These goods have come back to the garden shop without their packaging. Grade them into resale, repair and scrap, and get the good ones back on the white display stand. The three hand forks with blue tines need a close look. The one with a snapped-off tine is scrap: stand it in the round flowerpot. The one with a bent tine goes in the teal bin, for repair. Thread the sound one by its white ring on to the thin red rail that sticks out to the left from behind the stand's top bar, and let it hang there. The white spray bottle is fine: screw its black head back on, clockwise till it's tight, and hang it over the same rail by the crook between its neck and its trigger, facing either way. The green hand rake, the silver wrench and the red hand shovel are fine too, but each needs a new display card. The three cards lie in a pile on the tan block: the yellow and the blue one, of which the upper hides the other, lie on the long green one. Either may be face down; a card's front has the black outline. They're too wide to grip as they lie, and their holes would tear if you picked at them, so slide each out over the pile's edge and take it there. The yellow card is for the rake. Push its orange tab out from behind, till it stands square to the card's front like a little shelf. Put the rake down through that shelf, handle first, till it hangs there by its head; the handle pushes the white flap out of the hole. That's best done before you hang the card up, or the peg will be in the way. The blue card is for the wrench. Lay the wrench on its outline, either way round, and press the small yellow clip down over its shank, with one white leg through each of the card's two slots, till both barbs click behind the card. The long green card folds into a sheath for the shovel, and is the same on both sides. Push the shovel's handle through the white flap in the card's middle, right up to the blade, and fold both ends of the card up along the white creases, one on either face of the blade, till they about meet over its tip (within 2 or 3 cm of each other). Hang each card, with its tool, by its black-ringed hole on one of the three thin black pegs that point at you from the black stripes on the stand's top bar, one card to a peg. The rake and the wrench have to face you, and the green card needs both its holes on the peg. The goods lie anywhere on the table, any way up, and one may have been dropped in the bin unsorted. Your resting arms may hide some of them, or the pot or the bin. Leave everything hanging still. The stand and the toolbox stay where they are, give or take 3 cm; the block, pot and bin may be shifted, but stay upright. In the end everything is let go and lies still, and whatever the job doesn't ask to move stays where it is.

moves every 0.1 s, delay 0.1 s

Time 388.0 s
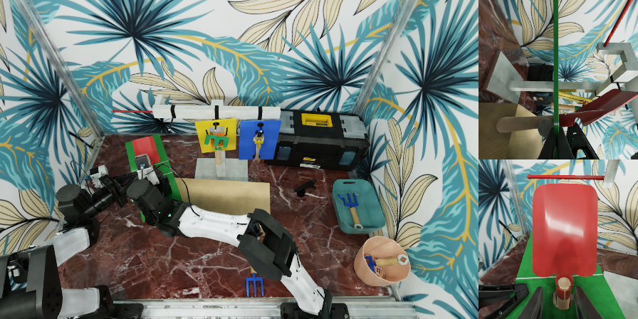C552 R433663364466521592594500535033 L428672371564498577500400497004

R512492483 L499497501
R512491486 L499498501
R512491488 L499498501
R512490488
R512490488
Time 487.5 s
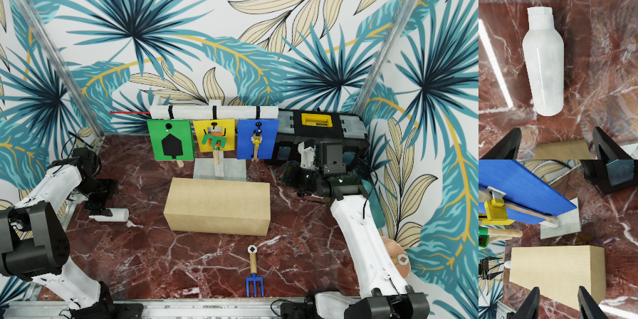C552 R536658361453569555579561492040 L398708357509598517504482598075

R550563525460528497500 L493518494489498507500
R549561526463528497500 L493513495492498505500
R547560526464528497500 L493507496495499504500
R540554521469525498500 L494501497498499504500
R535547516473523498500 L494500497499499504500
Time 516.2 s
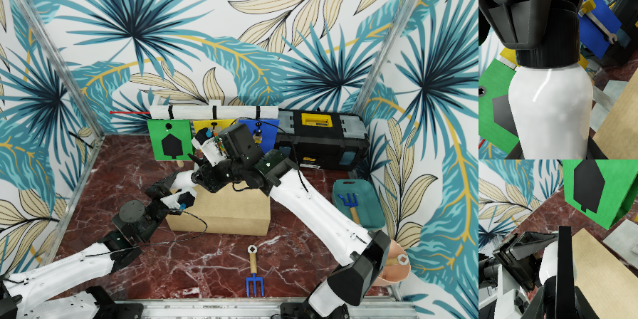C552 R476641346428562529558532575029 L462658364546505589550581469045

L500501500499500500507
hold
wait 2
R500500501489509505490
R500500501477519510490
R500500501464529515490
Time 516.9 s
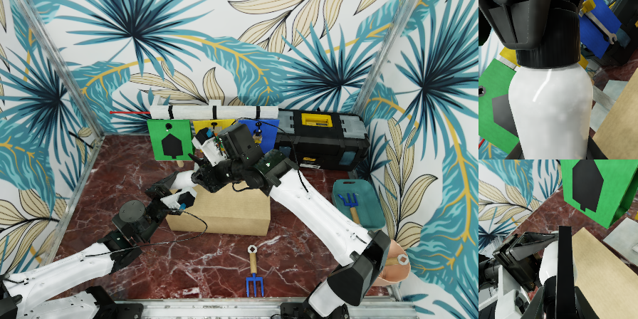C552 R476641346428563529560535572029 L462659364546506588550580468045

R500498501454538520490
R500496502448544523490 L500496501
R501496502445546524490 L500496500
R501495504453541521490 L500495500
R502494504459536519490 L500494500503500500500
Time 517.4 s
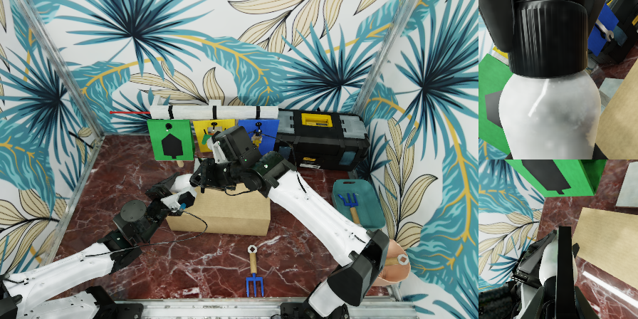C552 R476642346428564527569570520029 L461660364546509589551579466045

R502493504472525514490 L501494500503500500500
R502493504483517509490 L501495500
R503493505491511506490 L501495500
R503493505495508504490 L501496500
R503493505497506504490 L501496500
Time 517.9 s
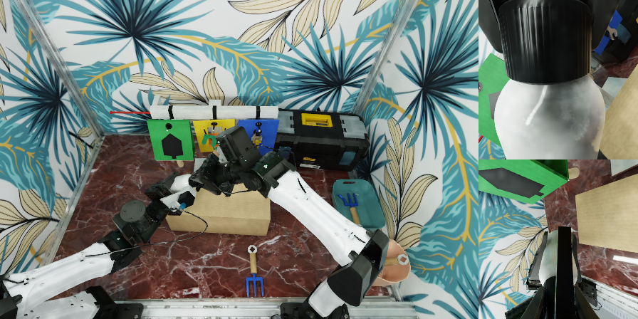C552 R475642347427563526561577484029 L461660364544508589550580468044

R504494505498505503490 L501497500
R503494505499504503490 L501497500
R503494504500503502490 L502498499
R503495504 L502498499
R503495504 L501498499
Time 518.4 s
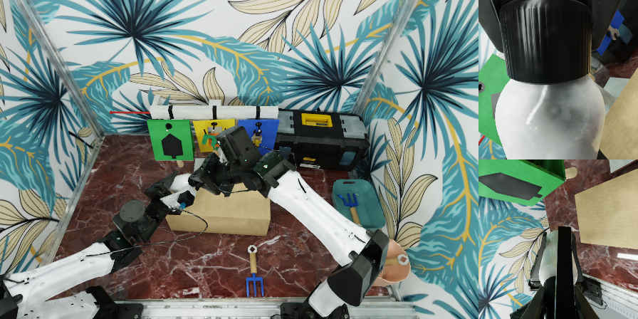C552 R475642347427563526559578480029 L460659364544507590551581469044

R503496504
R503496503
R502497503
R502497503
R501498503
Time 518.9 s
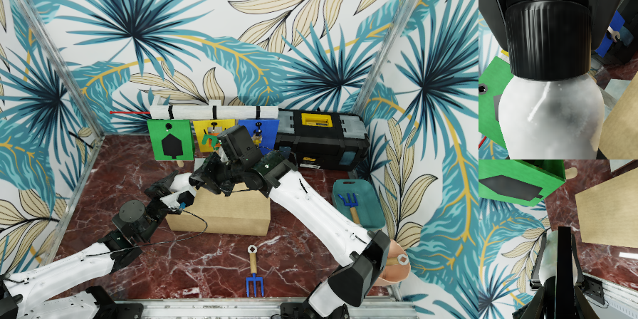C552 R476641347426562526558578478029 L461658364545505589551581470044

R501498503 L500502500
R501498503
R501498503 L500502500
R501498503 L500502500
R501498502 L500502500
R501499502 L500502500
R501499502 L500503500
R500499502 L500503500
R500499502 L500503500
R500499502 L500503500
R500499502 L500503500
R500499502 L500503500
L500503500
L500503500
L500503500
L500503500499500501514
L500502500499500501511
L500502500500500501506
R494501488497495501490
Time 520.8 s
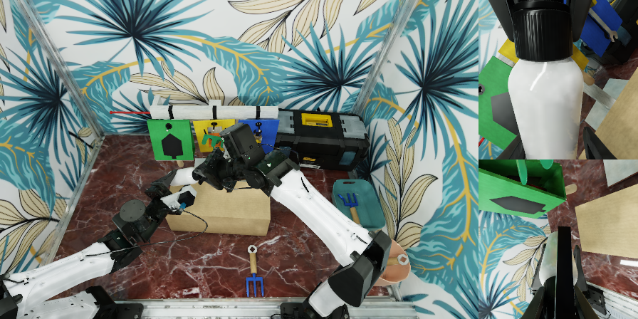C552 R478641351428562533558579479029 L461659364545507589550581469056

R493501486497494501490
R493501487496494501490
R495501488497495501490
R495501489497495501490
R494501488507486496490 L497499495
R494500488518476491490 L495500490
R495500490533466484490 L495500491
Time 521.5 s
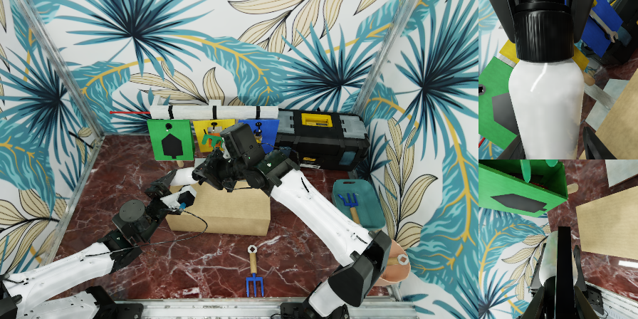C552 R477640350427561531560579485029 L461658363545506589550581469055

R498502494544460480490 L496503495
R498506497550456477490 L497508500498499502500
R498509497553454475490 L498510501497499502500
R498510498555454475490 L498510501497499502500
R498511499556453474490 L498509501497499502500
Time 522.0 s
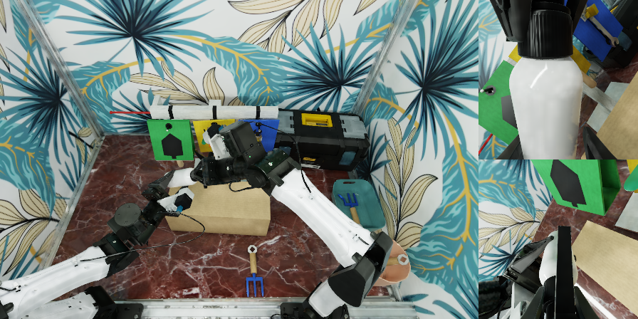C552 R476638347426560529565553555029 L460656362546503589551581470055

R498511499557453474490 L498509501498499502500
R497511499557453474490 L498508500
R497510499557453475490 L498506500
R497510499556453475490 L499503500
R496509499547459479490 L500502500
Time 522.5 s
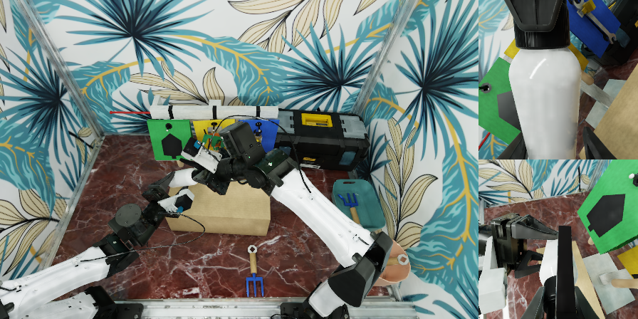C552 R477640345427561530525483595029 L460658361546505589550581469055

R496509498539466482490
R496509498524477488490
R496509498513486493490
R495508498505492496490
R495508497501496498490
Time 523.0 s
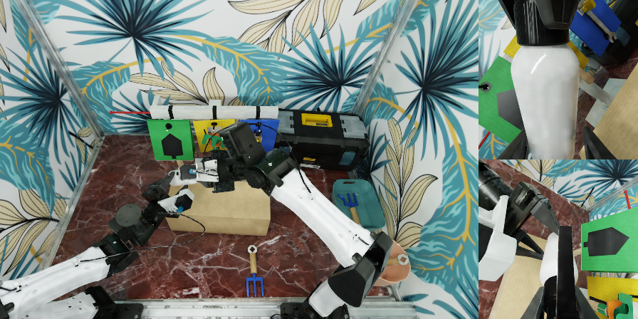C552 R478641346427561531489445583029 L460658362545506589550581469055

R495508497499497498490
R495508497498498499490
R495508497497498499490
R496508497497499499490
R496507497
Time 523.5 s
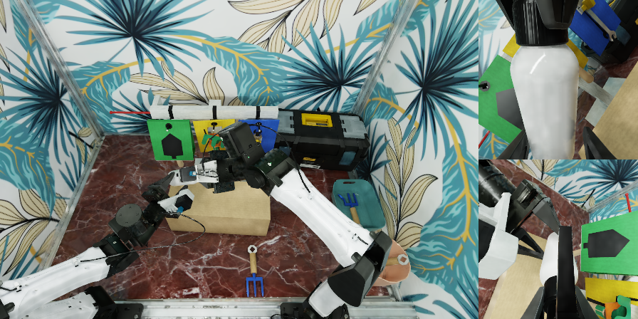C552 R478642346428562531486443581029 L460659362545506589550581469055

R498505498 L501498500
R500503500 L501497500
R501503501 L501497500
R502502501 L502498500
R502502502 L502497500
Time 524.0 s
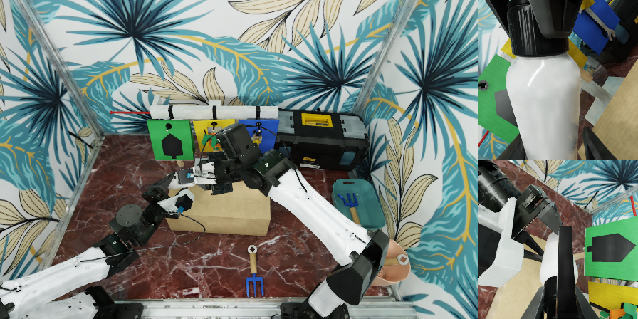C552 R477642345427562529485444582029 L460659362545507589550581469055

R502502501 L501497500
R502502501 L501497500
R502502501 L501497500
R502501502 L501497500
R502501502 L500497500
R502500502 L500497500
R502500502 L500497500501499499495
R501500501 L500497500501499499495
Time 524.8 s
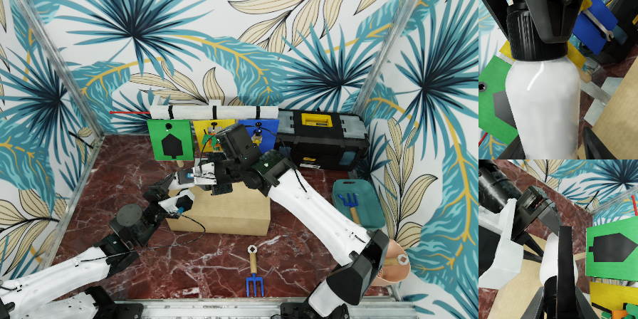C552 R476643344427562528485445582029 L460659361546507589549581468054

L499497501500499499494
L499498501500499499494
R501499502 L499498501500499499494
R500499502 L499498501500499499494
R500499502 L499498501500499499495
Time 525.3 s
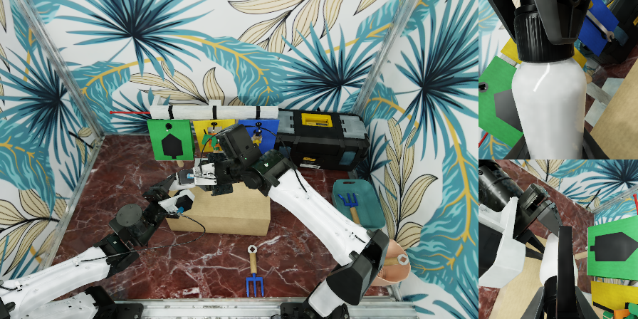C552 R477643344428563528485446583029 L460659361546506589550581469046

R500499501 L499498501500499499495
R500499502 L499498501500499499507
L499498501
hold
hold
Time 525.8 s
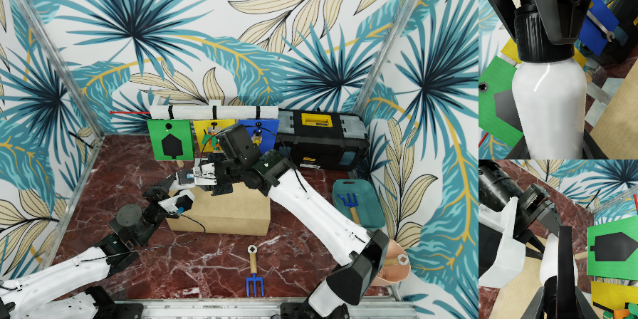C552 R477643344427563528485446583029 L460659362545506589550581469046

hold
R499499501489510505490
R499499501477519509490
R499499501464531514490
R499499501453540519490
R499499500446547522490
R500499501442550524490
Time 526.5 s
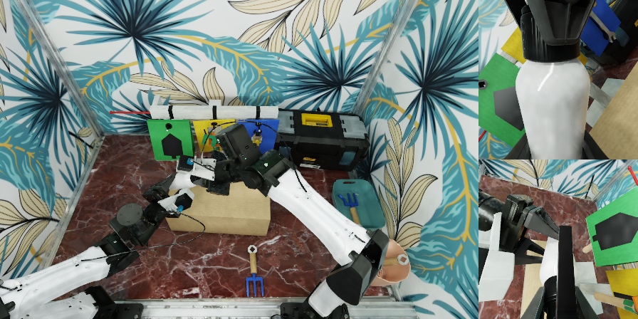C552 R476643345428563529511469595029 L460659362545507589552579468046

R500499501440552525490
R500499501438554525490 L499498499
R500499500438553526490 L500498499
R500499500438553525490
R501499500437555526490 L500498499
